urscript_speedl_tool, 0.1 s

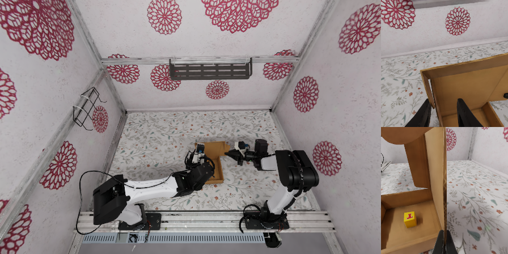R 188 788 446, -96 15 24, 24 -2 97, 2. L 25 682 394, 11 25 96, 99 10 -13, 35. Camera 891, -2 78 63, 100 2 0

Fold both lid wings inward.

speedl(in_tool([0.000, 0.000, 0.000, 0.00, 0.00, 0.00]), a=5) # right
rq_move(255) # right
speedl(in_tool([0.005, -0.015, -0.032, -0.36, -0.02, 0.27]), a=5) # left
rq_move(172) # left
